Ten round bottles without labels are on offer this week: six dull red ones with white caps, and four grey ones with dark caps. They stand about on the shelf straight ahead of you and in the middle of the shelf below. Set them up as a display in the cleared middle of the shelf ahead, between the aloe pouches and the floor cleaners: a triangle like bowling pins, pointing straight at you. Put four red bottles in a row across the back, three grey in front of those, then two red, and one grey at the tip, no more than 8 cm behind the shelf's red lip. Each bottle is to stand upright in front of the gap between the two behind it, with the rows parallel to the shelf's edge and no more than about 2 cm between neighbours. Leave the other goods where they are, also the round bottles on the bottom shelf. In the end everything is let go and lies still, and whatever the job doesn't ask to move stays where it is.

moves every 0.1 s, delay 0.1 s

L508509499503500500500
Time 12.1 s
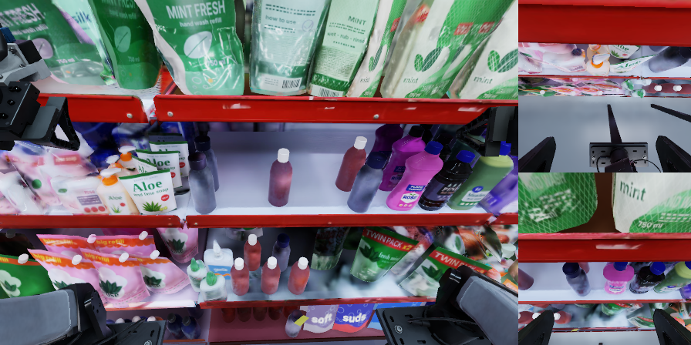C540 R600544332501556583600499500092 L422546320496589545600501508092

L515518499505500500500
L528532499507501500494
L536540499508500500494
L539547499505498499500
L536548501504495499500
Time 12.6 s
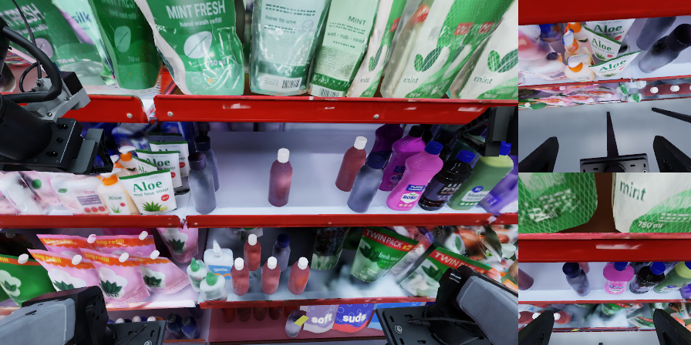C540 R600544332501556583600499500092 L436561321501585553600501496087

L536548505504492499500
L537551508504491499500
L539550511505489499500
L541549514506487498500
L543550516506486499500
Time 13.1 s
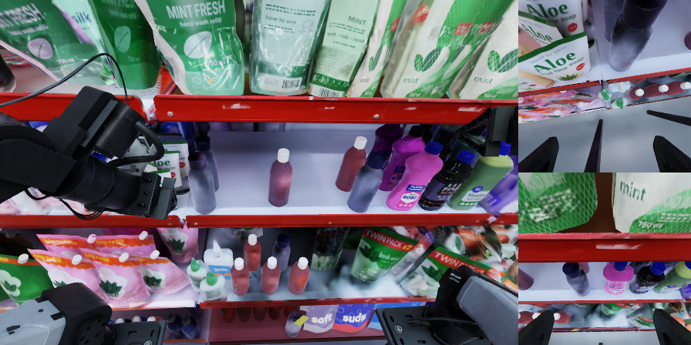C540 R600544332501556583600499500092 L457583324506582557600499491087

L543551515506486500500
L543552512507487500500
L543552510509488500500
L542553506511489500500
L541554504513490500500
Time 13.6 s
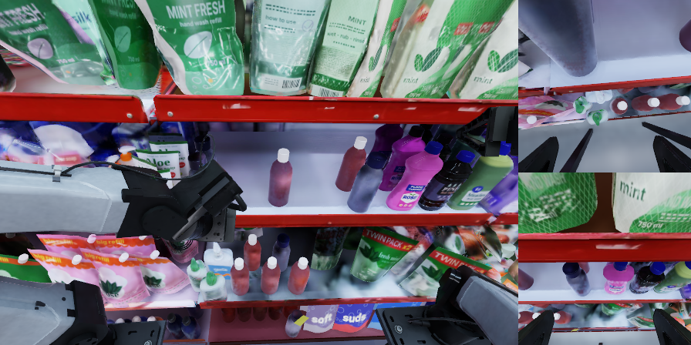C540 R600544332501556583600499500092 L481608330502579562600499498087

L538555500514491501500
L535555499516491501500
L533554498518493500500
L537550500521494498500
L538549499523496497500
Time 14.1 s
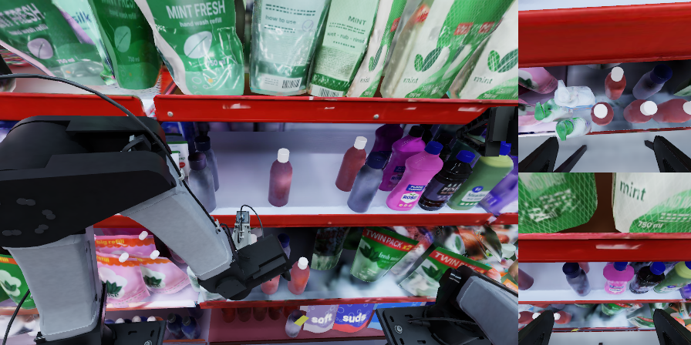C540 R600544332501556583600499500092 L497636327497568573600502502087

L537551498524498497500
L532554495526500497500
L529556493527501497500
L523552491526501498500
L519547491525501498500
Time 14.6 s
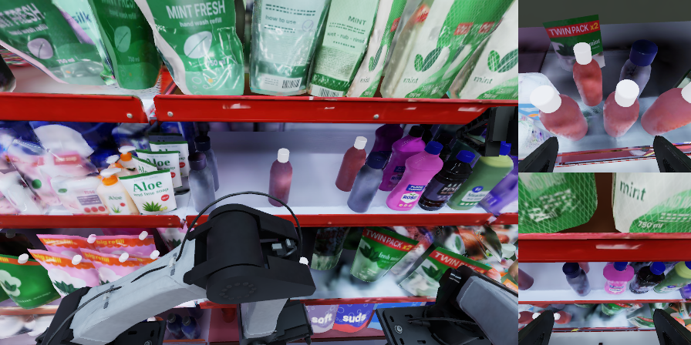C540 R600544332501556583600499500092 L511665323502546589600500498087

L516534493522501497500
L512526494519501498500
L506511497513500500500
L503501499509499501500
L503494500506499500500
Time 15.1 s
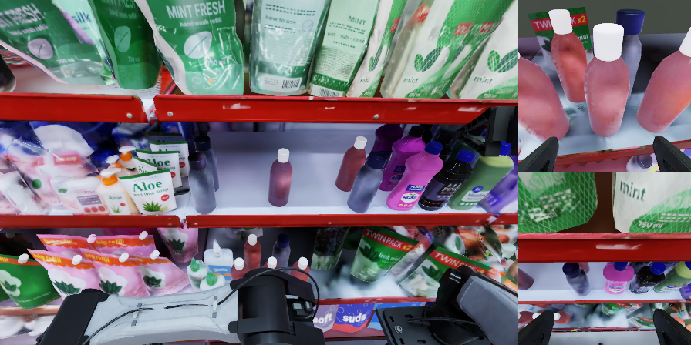C540 R600544332501556583600499500092 L514678320505531595600498495087

L504495500505499500500
L502496499504499500500
L503497499504500500500
L501498499503500500500
hold
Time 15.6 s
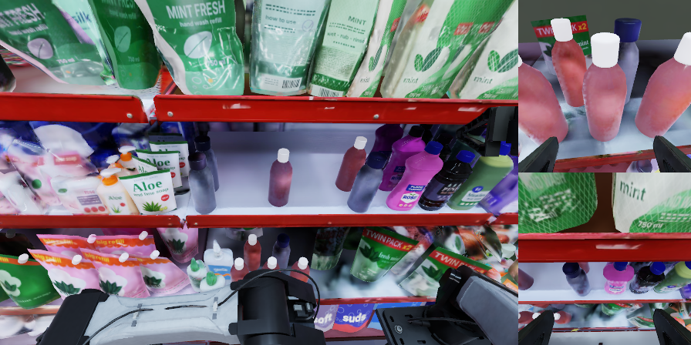C540 R600544332501556583600499500092 L515676320505527596600498496087

hold
hold
hold
hold
L500502516500500501500
L499504532500499501500
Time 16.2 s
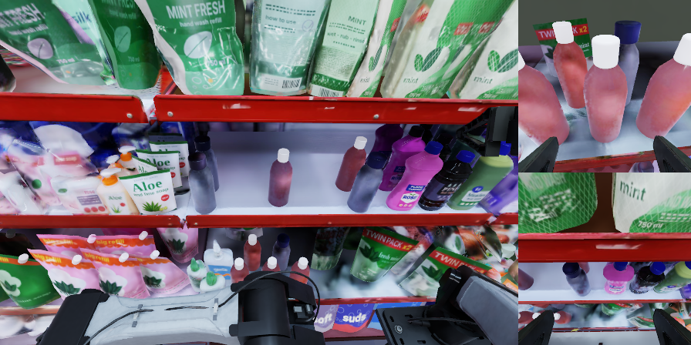C540 R600544332501556583600499500092 L517676320506525597600493495087

L495507544499499507500
L492511549498500512500
L498510539497503512500
L503509531496504511500
L505507518496505508500
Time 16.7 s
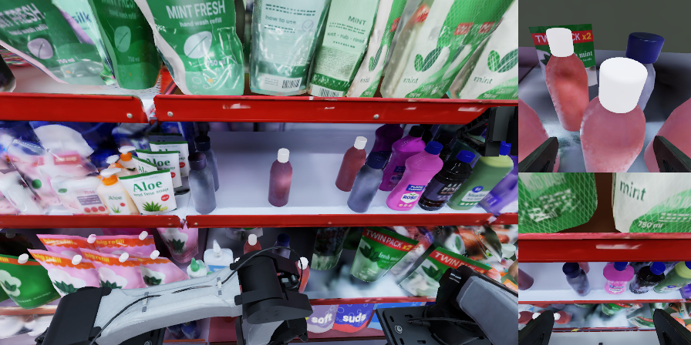C540 R600544332501556583600499500092 L514677335502523597600494500087

L505505510497504504500
L503504504497503502500
L502504503498502501500
L502503504498502500483
L502503504498502500483
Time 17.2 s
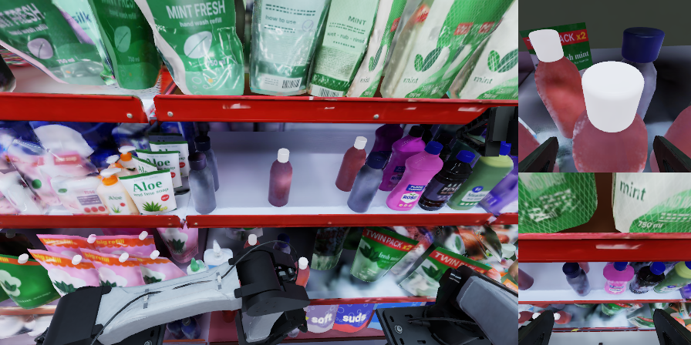C540 R600544332501556583600499500092 L516678338503525597600500497079

L501503503498501500492
L500502503
hold
hold
hold
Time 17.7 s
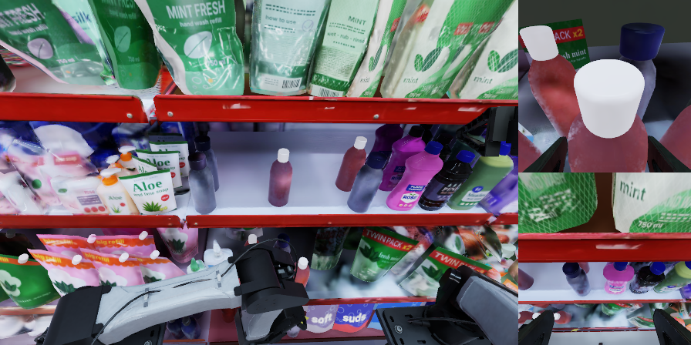C540 R600544332501556583600499500092 L516678339504526596600500496071

hold
hold
hold
hold
L500499500500500500478
L500499500500500499478
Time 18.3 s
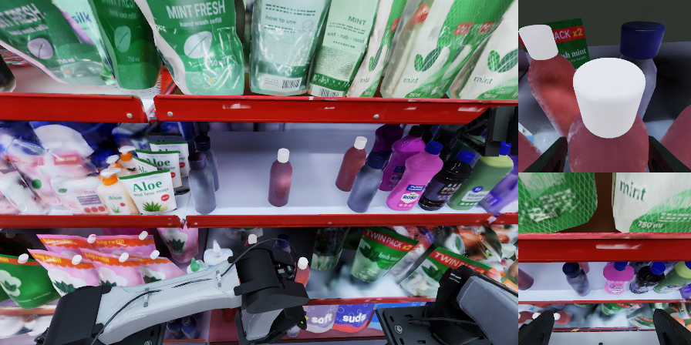C540 R600544332501556583600499500092 L516679339504526596600500496061

L500499500500500500489
L500499500500500500489
L499499500500500500490
L500488500
L500476500
L502460497
L505445495502499497490
L513421493505499493490
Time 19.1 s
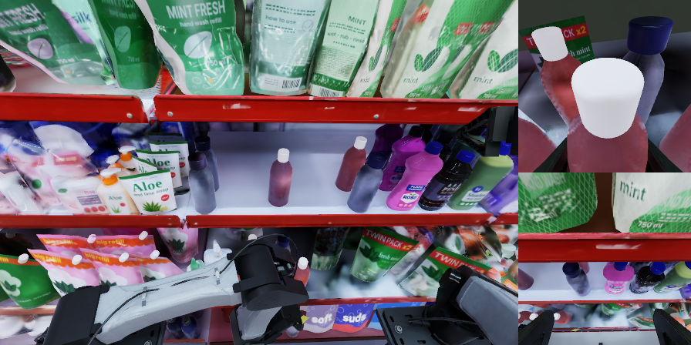C540 R600544332501556583600499500092 L512677337504531595600507494060

L517405491507499491490
L516397486509499491490
L512395483510499492490
L504397483511498493490
L499397484511498494490
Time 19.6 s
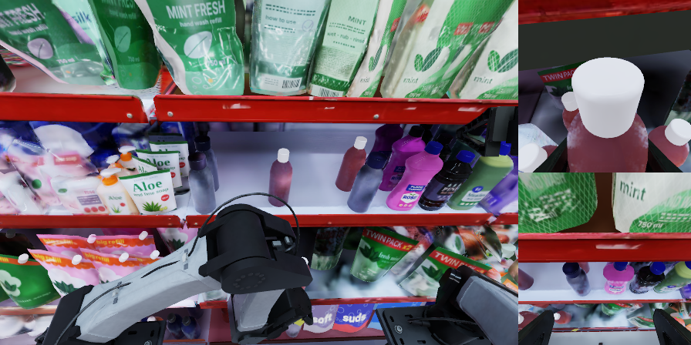C540 R600544332501556583600499500092 L515643332509528596599503490060

L495397485512497494490
L492397485512497495490
L489397486512497495490
L486398487512497495490
L478398498512494495490
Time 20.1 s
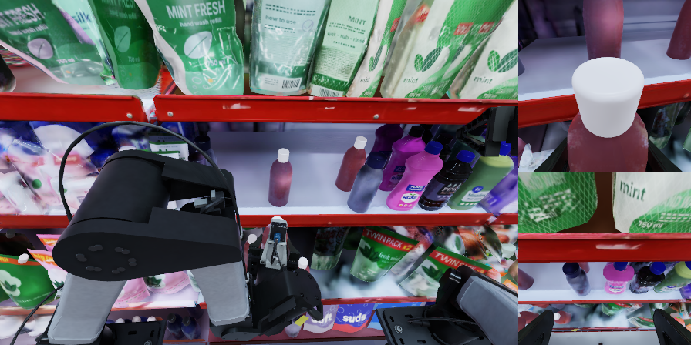C540 R600544332501556583600499500092 L514611327512519597599500488060

L472399508511492497490
L464420535508488500490
L458442560505485501490
L460476573502486503490
L471494572500491502490
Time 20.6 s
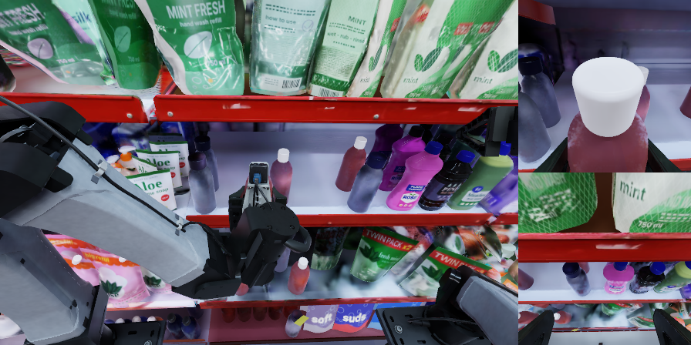C540 R600544332501556583600499500092 L501582340498511599600498502060

L484505569497497500490
L492512570494500500490
L499505575493502496490
L503497579493503494490
L517490577496502492490
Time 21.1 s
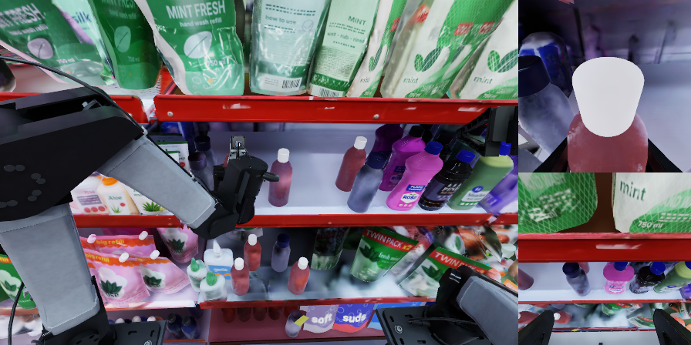C540 R600544332501556583600499500092 L487591369484522596599507515060

L530486573498501491490
L527484563502502491490
L516482554506503491490
L505487541506502494490
L502489534506501496490
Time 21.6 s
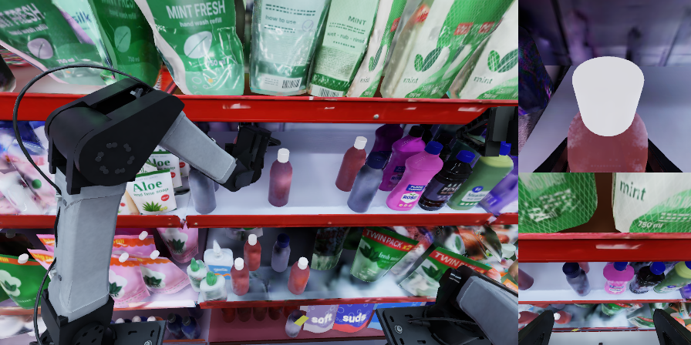C540 R600544332501556583600499500092 L490594397485530594599502515060

L507495520505502498490
L510501510504503498490
L510501505502503499490
L508500503
L507500503
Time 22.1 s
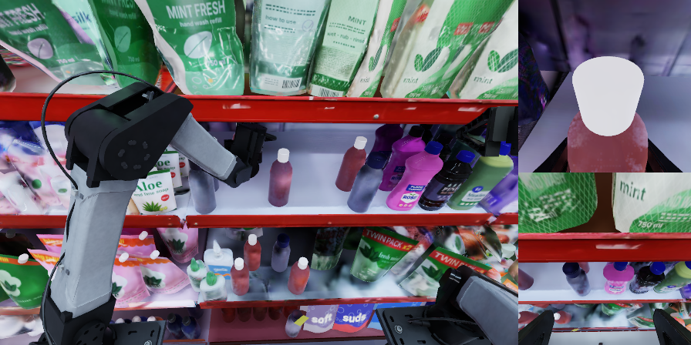C540 R600544332501556583600499500092 L490595401485527595599500516060

L507500503
L507500503
L507500503
L507500502
L506500501
L505500501
L504500500
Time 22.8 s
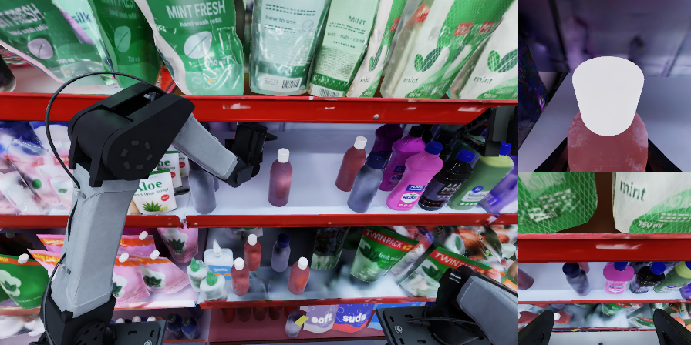C540 R600544332501556583600499500092 L490595402485526595599500515060

L504500500
L503500500
L502500500
hold
hold
hold
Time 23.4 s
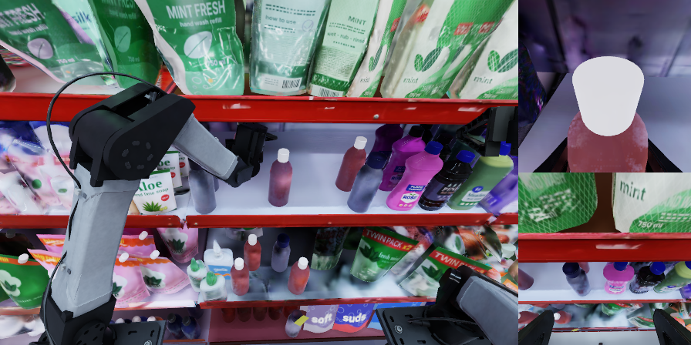C540 R600544332501556583600499500092 L491595402486526595599500515060

hold
hold
L501500499500500500514
L501501499500500500511
L500501494500500500506
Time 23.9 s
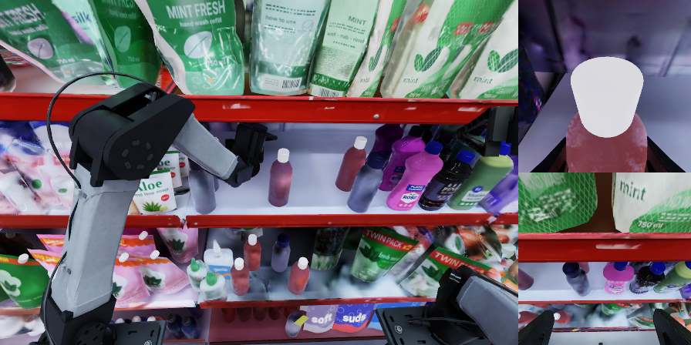C540 R600544332501556583600499500092 L492595402488527596599499512071

L498499490
L499498478501497501500
L500498468501497501500
L495494450500498502508
L489482439502498500508
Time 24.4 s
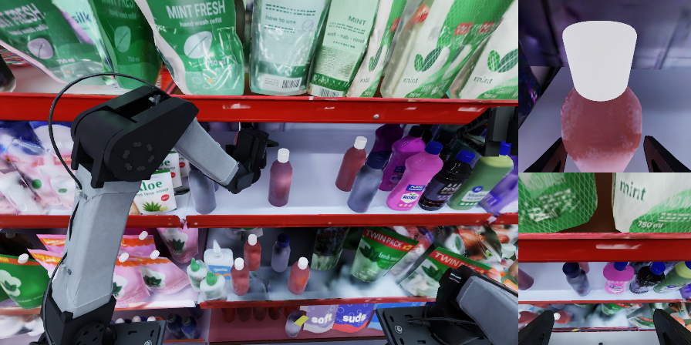C540 R600544332501556583600499500092 L494600395491530595600500509073

L485471430504497499513
L484469426506495499509
L487475421507496500505
L490482418507497500500
L505489427508498501500
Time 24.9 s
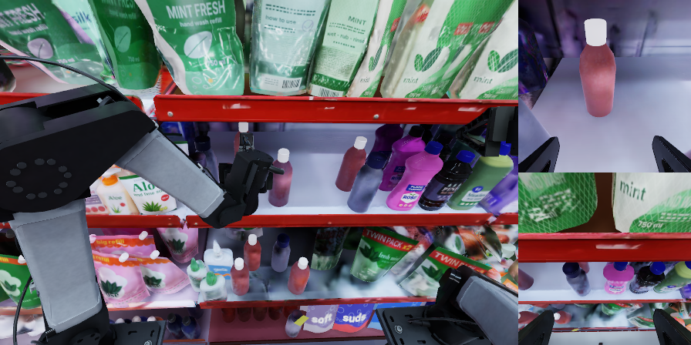C540 R600544332501556583600499500092 L497593364499527596600499501086

L520492437509499500500
L531496459509498500500
L533502477507497502500
L528502493506495503500
L524495497506495501500
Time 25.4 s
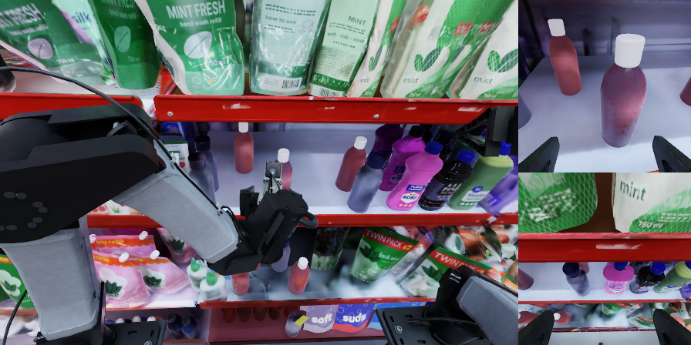C540 R600544332501556583600499500092 L515595348509520597600497491086

L509492498505494501500
L498493498504494502500
L492493498504494503500
L491493499503494503500
L491495498503494503500
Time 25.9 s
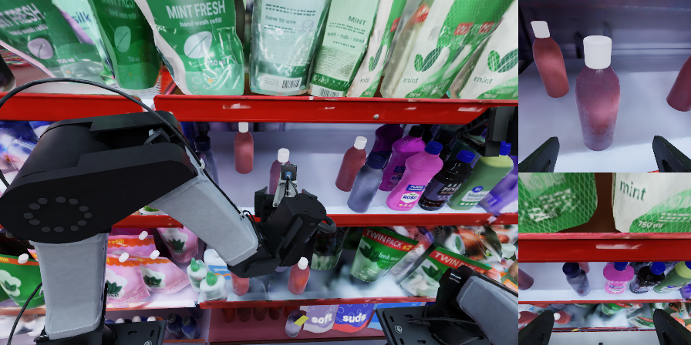C540 R600544332501556583600499500092 L520594348509518598600496491086

L492495498503494503500
L493495499502495503500
L494496500502496502500
L495498500
L498498500
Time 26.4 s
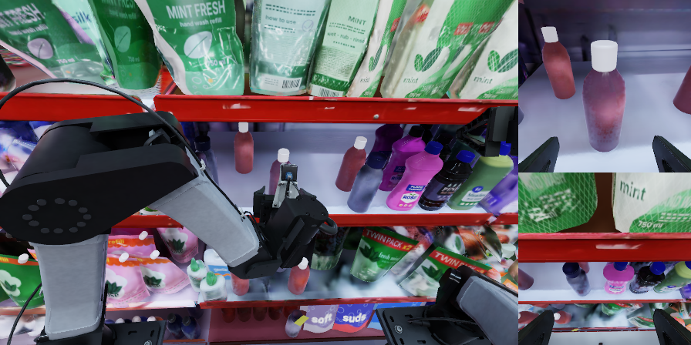C540 R600544332501556583600499500092 L518593348504516599600499496086

hold
hold
hold
hold
L501501515
L501503530
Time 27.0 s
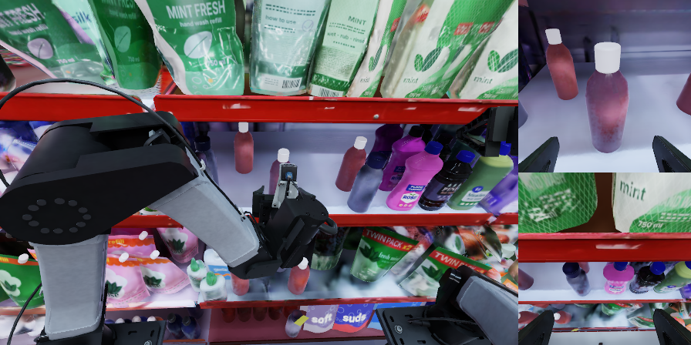C540 R600544332501556583600499500092 L518592348503515599600498497086

L502507541
L501511546498502503500
L504509539498503503500
L506507532498504502500
L506505520499504501500
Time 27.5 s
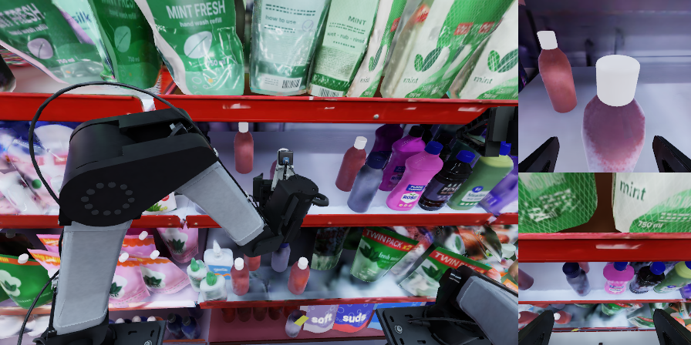C540 R600544332501556583600499500092 L518593362501515599600498499086

L504505512499503501500
L502506507499503501500
L500505506
L500505506499501500484
L499505506498501501484
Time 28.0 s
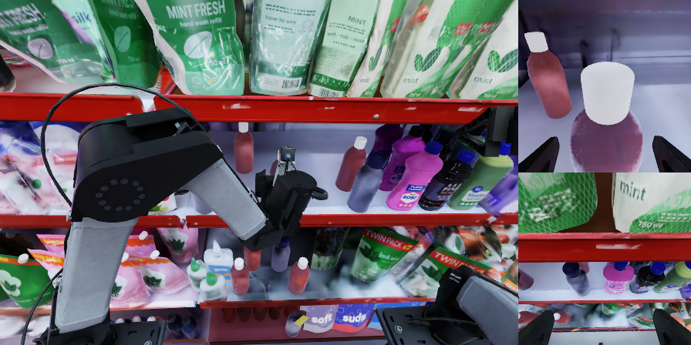C540 R600544332501556583600499500092 L519593364504515599600499497079

L499504505499501500492
L500502503
L500502501
hold
hold
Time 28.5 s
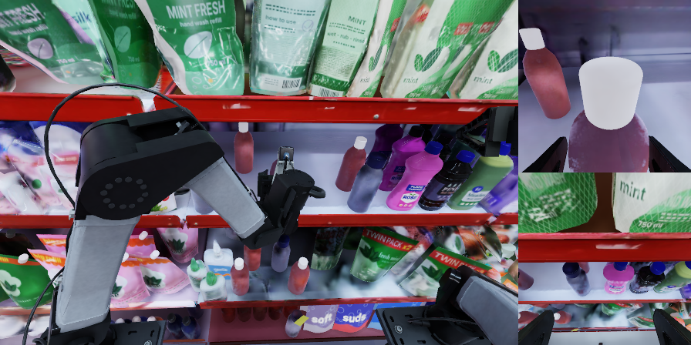C540 R600544332501556583600499500092 L519595365505516599600499496071

hold
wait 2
L499500500500499500478
L499500500500499500478
L499500500500500501488
L500500500500500501489
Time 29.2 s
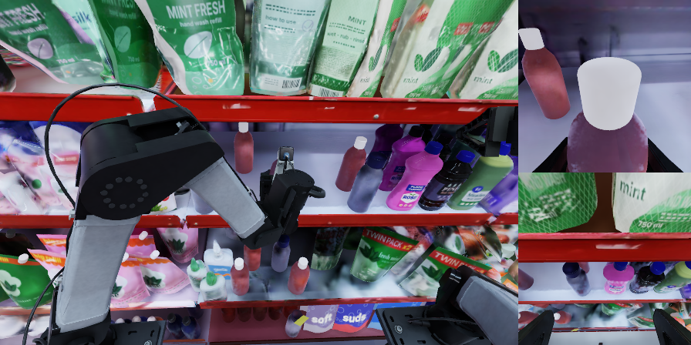C540 R600544332501556583600499500092 L519595366505516599600499495060

L500501500500500500489
L500486500
L500472500
L501464498500495499490
L501456495501490497490
L499460514504479494490
L497463532507470492490
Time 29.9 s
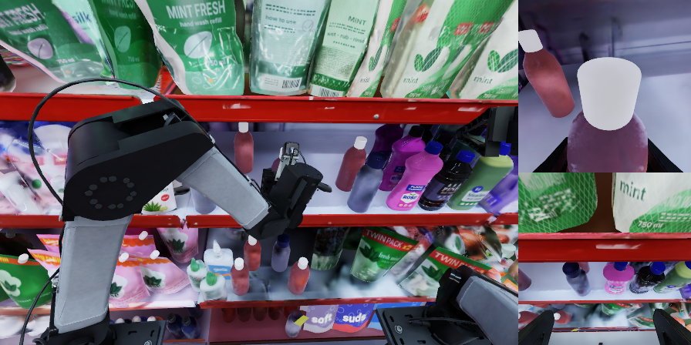C540 R600544332501556583600499500092 L519593367497524597600509501060

L496470548510464490490
L489482554510462491490
L478488557511465491490
L475484557513470489490
L473483549512481491490
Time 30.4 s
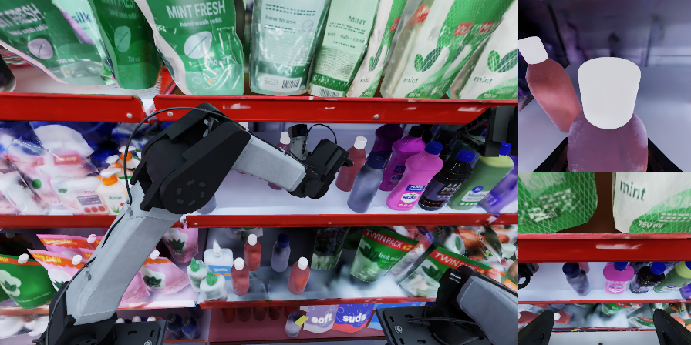C540 R600544332501556583600499500092 L519594389462522590592508538061

L472484541510490494490
L477487529507495498490
L484491519502497503490
L493500507500498504490
L501505500
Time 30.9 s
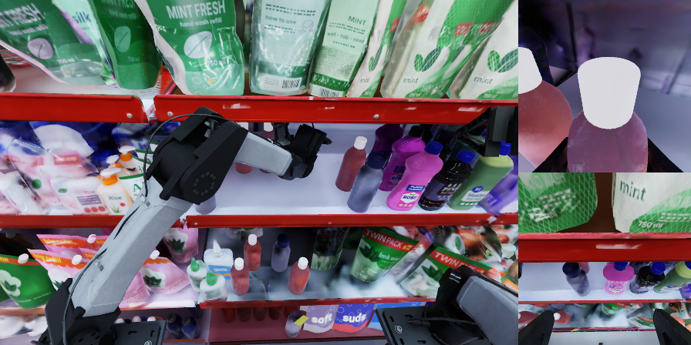C540 R600544332501556583600499500092 L510594402455518588589498546061

L503501498
L503501497
L503501497
L503501497
L502501498
L502501498
L501501498
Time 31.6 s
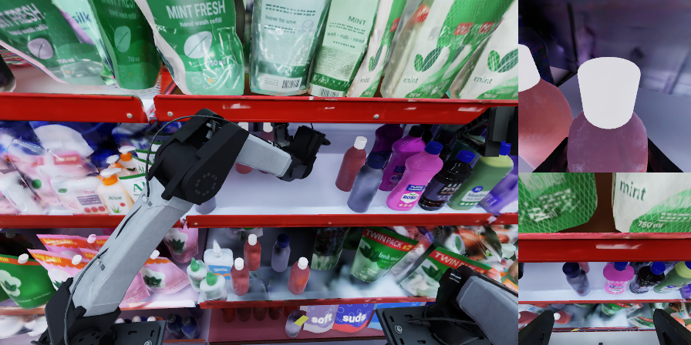C540 R600544332501556583600499500092 L510594403455517588589498546061

hold
hold
hold
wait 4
L501501498500501501514
L502501498500501501510
